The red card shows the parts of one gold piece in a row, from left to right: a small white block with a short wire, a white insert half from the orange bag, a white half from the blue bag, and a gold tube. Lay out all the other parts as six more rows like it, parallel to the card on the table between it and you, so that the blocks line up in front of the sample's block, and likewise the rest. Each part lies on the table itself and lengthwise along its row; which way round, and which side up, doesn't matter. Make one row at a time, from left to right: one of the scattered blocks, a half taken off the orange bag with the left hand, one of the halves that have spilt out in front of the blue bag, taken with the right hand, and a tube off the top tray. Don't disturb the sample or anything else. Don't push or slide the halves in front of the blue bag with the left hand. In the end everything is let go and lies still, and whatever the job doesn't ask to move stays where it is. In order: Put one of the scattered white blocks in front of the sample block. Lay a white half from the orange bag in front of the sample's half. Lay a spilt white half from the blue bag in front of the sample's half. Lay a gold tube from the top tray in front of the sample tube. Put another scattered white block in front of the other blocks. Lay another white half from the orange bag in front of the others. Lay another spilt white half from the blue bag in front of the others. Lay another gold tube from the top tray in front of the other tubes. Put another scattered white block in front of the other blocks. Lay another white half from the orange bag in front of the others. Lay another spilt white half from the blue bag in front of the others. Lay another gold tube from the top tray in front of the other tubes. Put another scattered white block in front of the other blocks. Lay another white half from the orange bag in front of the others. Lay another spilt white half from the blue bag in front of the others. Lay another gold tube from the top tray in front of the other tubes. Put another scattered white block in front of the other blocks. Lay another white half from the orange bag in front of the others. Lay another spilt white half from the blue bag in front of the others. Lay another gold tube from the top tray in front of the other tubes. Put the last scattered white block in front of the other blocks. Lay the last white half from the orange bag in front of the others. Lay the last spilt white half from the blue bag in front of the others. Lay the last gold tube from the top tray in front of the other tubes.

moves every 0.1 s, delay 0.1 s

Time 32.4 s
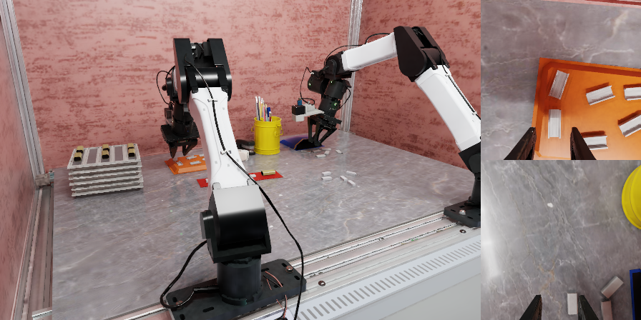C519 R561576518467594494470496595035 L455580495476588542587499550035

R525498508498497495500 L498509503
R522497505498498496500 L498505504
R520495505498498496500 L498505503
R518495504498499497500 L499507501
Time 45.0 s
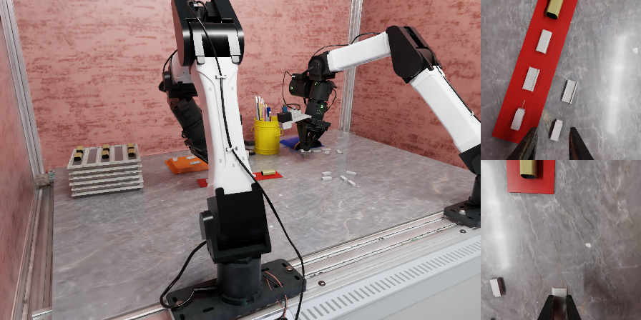C519 R549576501477597489464502593013 L487576457539588526560497420032

R468495477502503502500 L457471506501472505500
R470496476502504501500 L455470508501471506500
R470497474502504501500 L455467508502471506500
R469497473502504501500 L454465509502471507500
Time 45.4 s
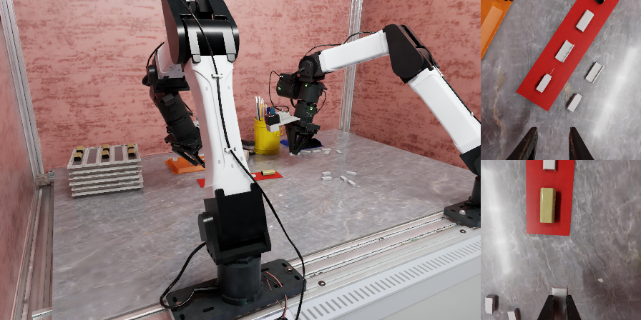C519 R539576492476597490464501593013 L475573456530590531579495439032

R469497472502504501500 L454465508502471506500
R468496473502504501500 L454466507501471506500
R467496474502504501500 L454467505501471506500
R465497475502503502500 L454469504500471505500
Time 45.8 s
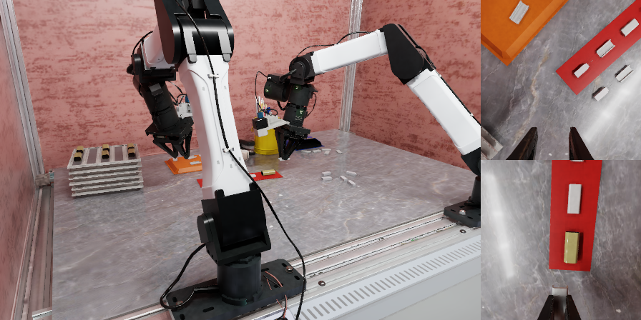C519 R530576481477597490465501594013 L463567457518592536593496462032

R465501475502503502500 L454472503499471505500
R467509474500504500500 L454474503499471504500
R467518474500504499500 L454480502498470503500
R468522476500504498500 L457486500496471502500
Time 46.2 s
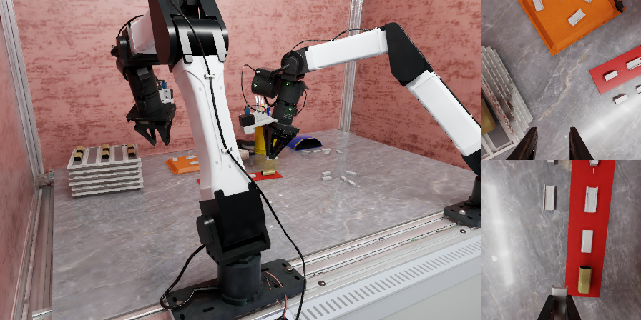C519 R520573471473596491465499594013 L450559458506592539599499488032

R477520484500503498500 L467491500496478502500
R481521489501503499500 L471490500497479502505
R485522494501503499500 L473489500497480502505
R485524495501503499500 L473489501498480502500
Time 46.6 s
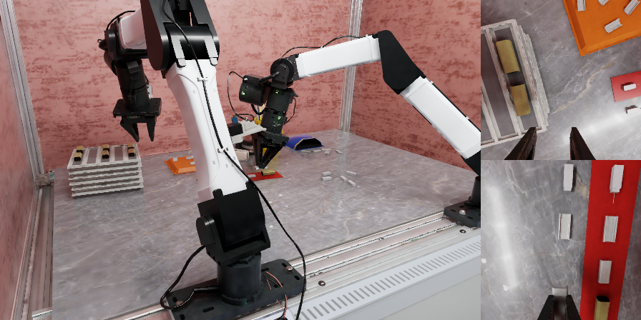C519 R514576464474596491466500594013 L442557457498594535600498510036

R487527497 L474489501499482503500
R489526498 L479492499499485502500
R490522500 L482492500499487503500
R492520502 L484493501499490503500
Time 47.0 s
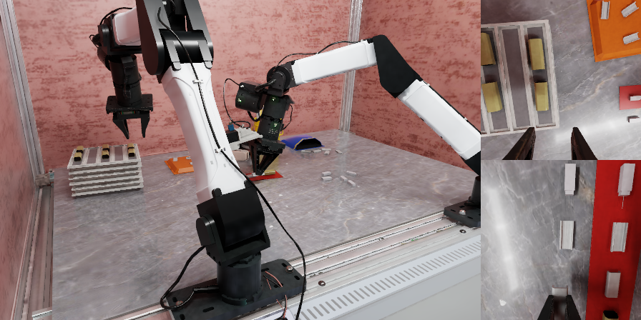C519 R512580462475596491467500595013 L436555457494594533597498524037

R496522502 L487494502500493503500
R499524503 L489495502500495504500
R502526505 L490495502500496504500
R502524506 L490495503501497504500
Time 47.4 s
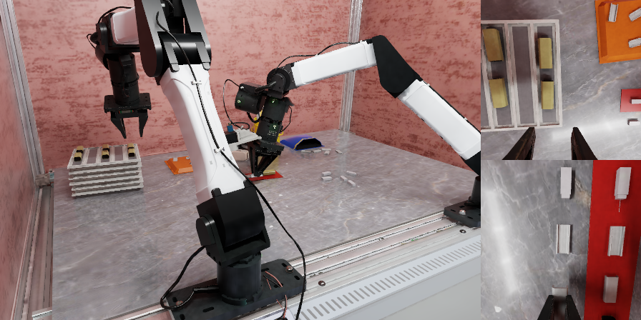C519 R512582463474596492468499595013 L435555456493595532596498529037

R500520506 L491495504501497504500
R498516505 L492495504501498504500
R497514505 L493496503501498503500
R498514505 L496498503
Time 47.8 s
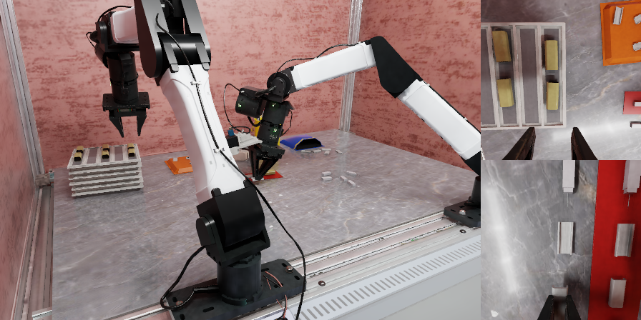C519 R512584463474596492468499595013 L434554457490595531595500531037

R499515504 L498499502
R499515504 L499500502
R499514504 L499500502
R501511503
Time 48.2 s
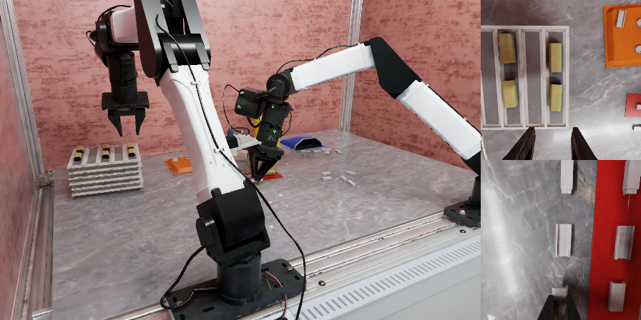C519 R512585463474596492468499595013 L433553457488594531595501532037

R501506503
hold
R499498501
hold
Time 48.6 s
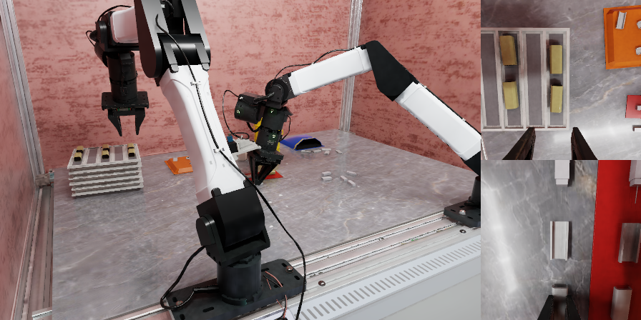C519 R512588464475597492468499595013 L432553457488594532595501532037

hold
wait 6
R500498499500501501519
R500498499500501500519
R500486499500501500513
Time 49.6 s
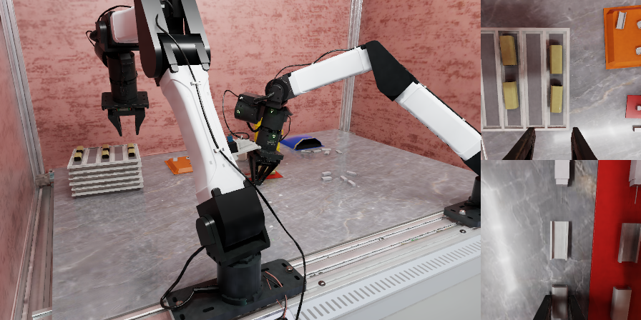C519 R512588464475597492468499595024 L432553457488594532595501532037

R500475499
R507468499500507502500
R515467499499513503500
R528473498499520503500
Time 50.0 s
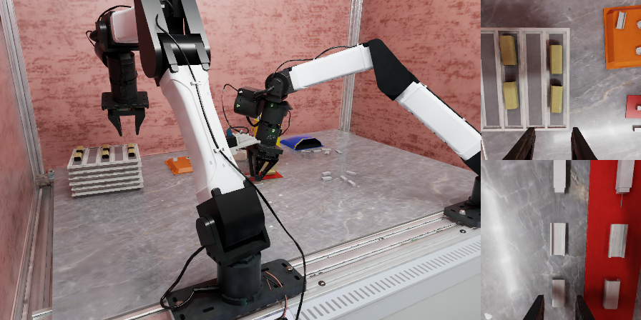C519 R513584464476597492470500595031 L432553457488594532595501532037

R529472500500525506500
R527475503502528509500
R524479506502530511500
R523483507503531511500
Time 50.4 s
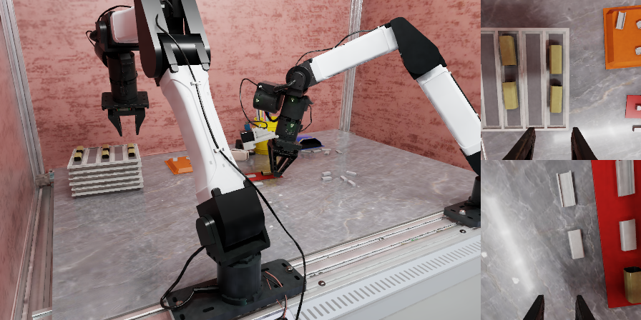C519 R526580461476597496491502600031 L433553457488594532595501532037

R523485507503531511500
R523485507504531512500
R523485506504531512500
R523485506505531512500 L500504503500501500500
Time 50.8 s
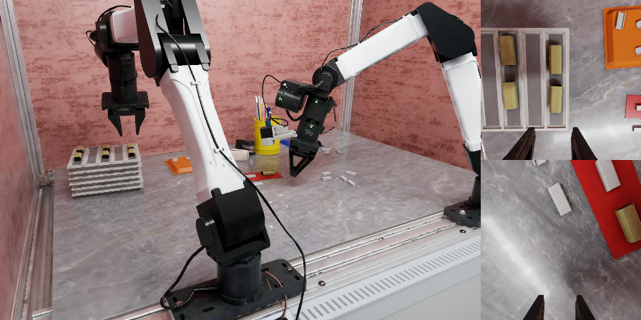C519 R538579461472596505519500598031 L433553457488594532595501532037

R523485506505530511500 L500508507
R524487506505530511500 L501511509500502500500
R526488506505530510500 L502512511
R527489504506530510500 L502510512
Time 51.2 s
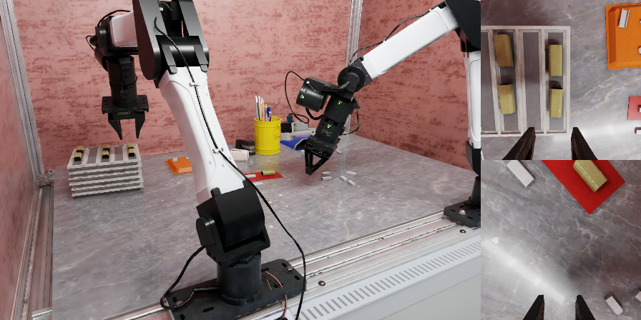C519 R549578461470594516545499589031 L432556458489595531595500531037

R527489503506530509500 L505510513501503501500
R528490503506530509500 L505512512
R529490504506531509500 L504514509
R531491504507531508500 L502514506
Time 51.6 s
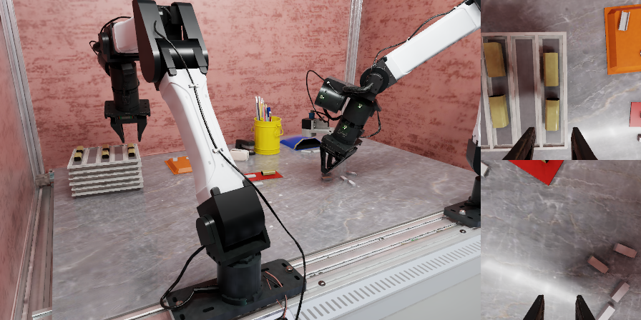C519 R560577460473592527568498574031 L432559461489594532595501530037

R530492504507529507500 L501513505
R522493504506523506500 L501509505
R521494504505521505500 L501507504
R520496503505518503500 L500506503
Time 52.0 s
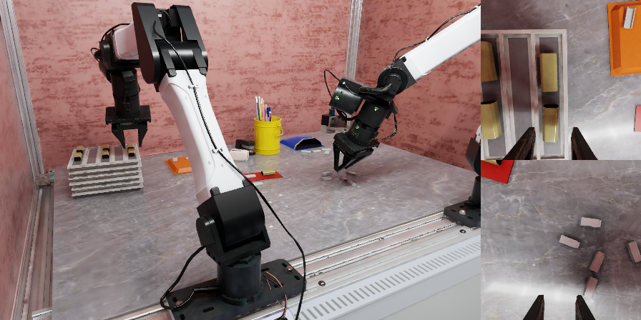C519 R568576461476590537584499555031 L432563462490594531595501530037

R520496502505516503500 L500506502
R519496502505514502500 L500505502
R516496502504512502500 L500505501
R515497502504511502500 L499506501
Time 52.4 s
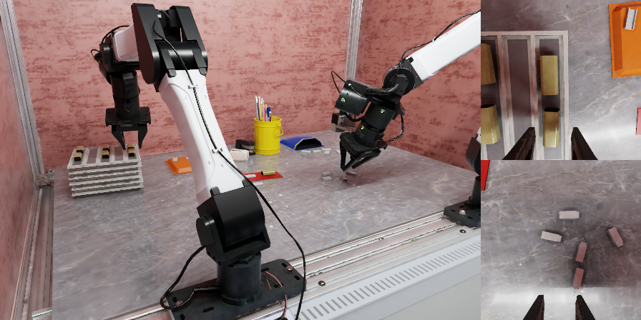C519 R572576461481589542590500543031 L432564462489594532595501530037

R514497501504510501500 L499507500
R515498500504510501500 L498507500
R514497500504509501500 L498507500
R511497501504507501500 L498505500
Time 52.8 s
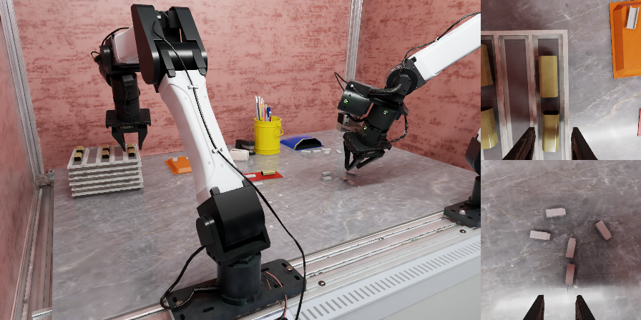C519 R575576461484588544594499535031 L432565462490594532596501529037

R509497502504505501500 L498503500
R506497502503503501500 L498502499
R506497501503502501500 L498502499
R505497501503502501500 L498502499
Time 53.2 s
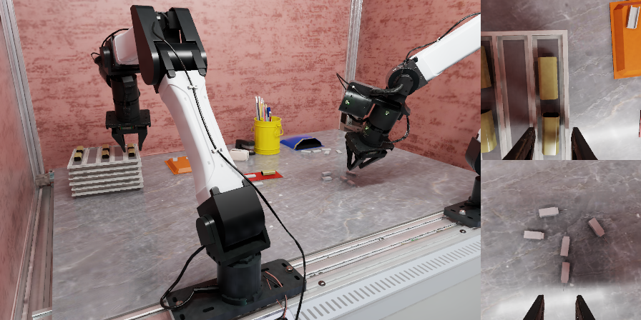C519 R576576461485588545595499532031 L432565462490594532596501529037

R505497501503502501500 L499502499
R504498501503501501500 L500502500
R502499501
hold
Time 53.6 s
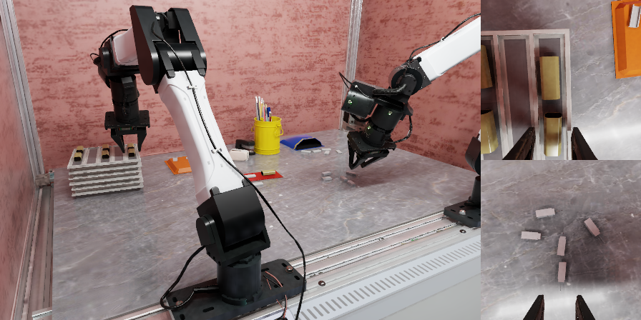C519 R578575461485587547595499531031 L431566462490594532596501529037

hold
R498499500
R498499500
R498500500
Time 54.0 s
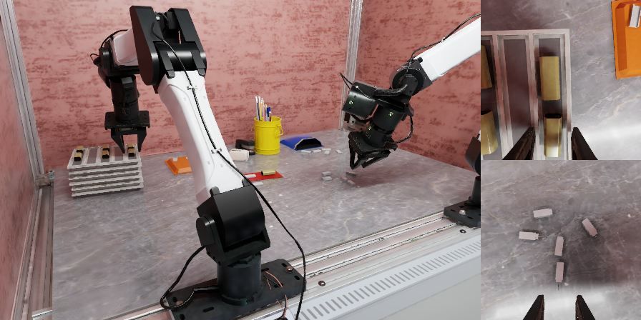C519 R578575461486586548595499531031 L431566462490594532596501528037

hold
hold
hold
hold
hold
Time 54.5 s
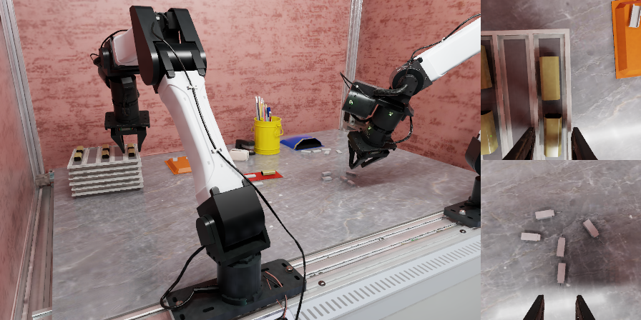C519 R578575461485586548595500531031 L431566462490594532596501528037

L500500500500500500472
L500501500500500500472
L500501500500500500485
L500501500500500500495
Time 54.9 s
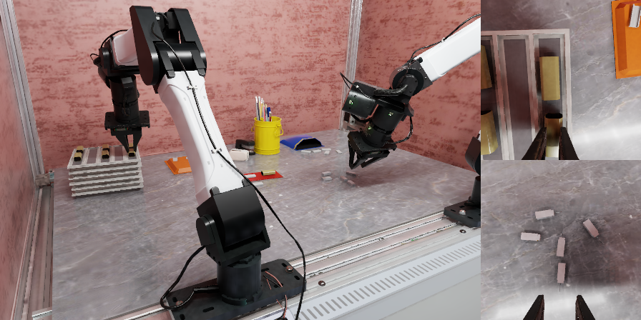C519 R578575461485586548595500531031 L431566462490594532596501528015

R500505504499502500500 L500501500500500500494
R499511508499504500500 L500500499500500500494
R499516512499506500500 L500493499500500500504
R499521515499507499500 L500484499
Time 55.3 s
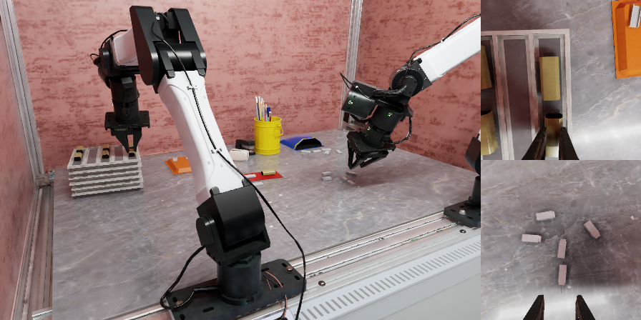C519 R577576462485586549595500530031 L431566462490594532596501528015

R499520513499506500500 L501477499
R498517510500504501500 L500471500
R497515507 L501472499
R498510505 L502482497
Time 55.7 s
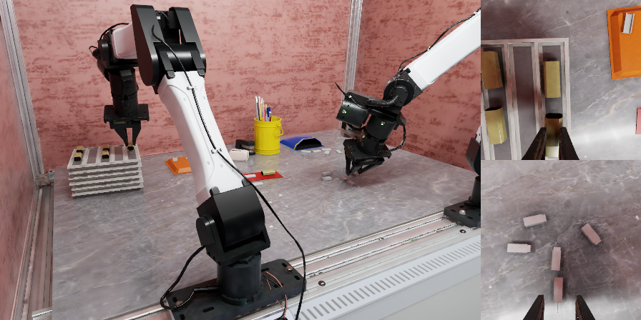C519 R577582465488586549597499525031 L431559463489593534596502528015

R498510504 L503487496
R499510504 L503489496
R501512503 L502485497
R502511503 L502485498
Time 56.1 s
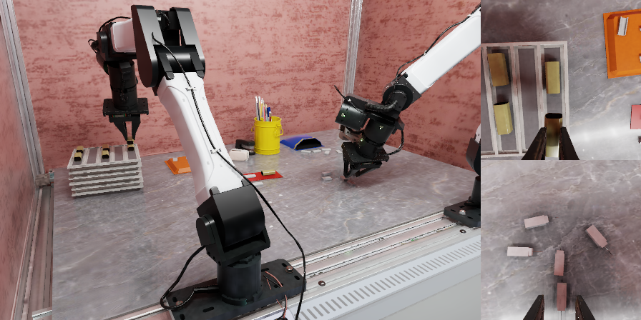C519 R576583465487586549597501525031 L431558463489594532596501528015

R501510501 L501487498
R500510500 L501489498
R500511498 L501491498
R501510498 L501492498
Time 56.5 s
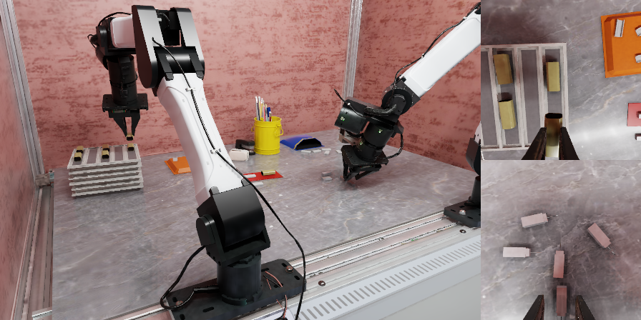C519 R576585465487586549597501525031 L431555463490594532596501528015

R500507499 L501492499
R500505500 L501493499
R500505500 L500492499
R501505500 L500494500
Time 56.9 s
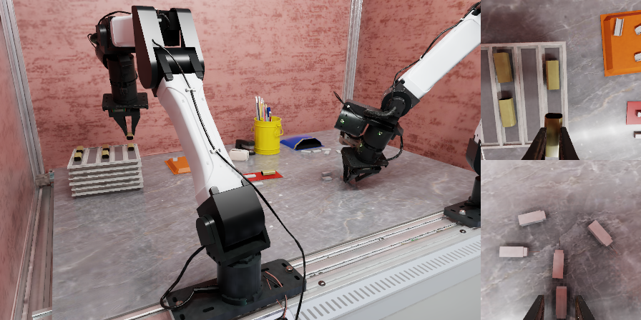C519 R576586465487586549597501524031 L431554462490594532596501528015

R501505500 L500496500
R501503500
hold
hold
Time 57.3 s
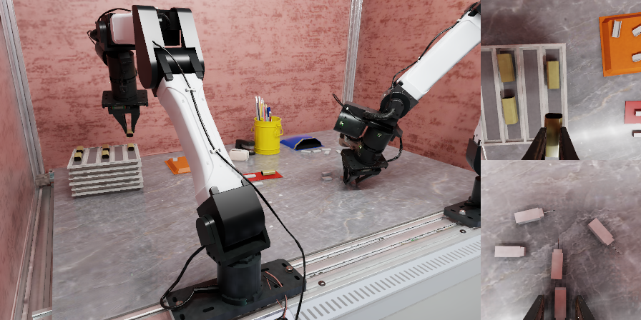C519 R576587465488586549597500524031 L431553462490594532596501528015

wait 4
L508492501500505500500
L517485502500509500500
L529490502501514500500
L540498503500518500500
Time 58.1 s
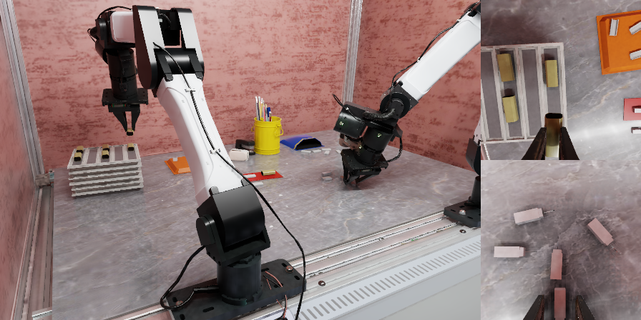C519 R577588465488586549597500523031 L432552462491594532597501525015

L548508502500521499500
L546503505504521501500
L529492506507515503500
L527490507508515504500
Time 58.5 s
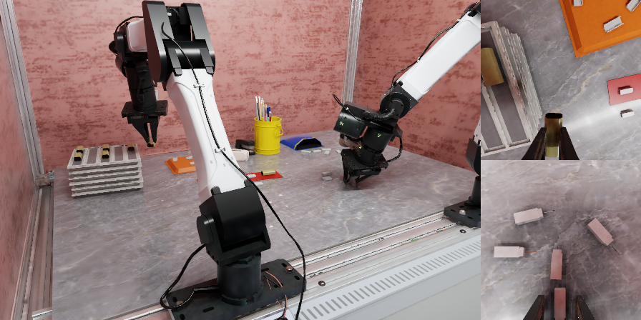C519 R577588465488586549597500523031 L448561461502596526600497505015

L529492509509516504500
L539498507507519503500
L544499508507521502500
L544496509507521502500
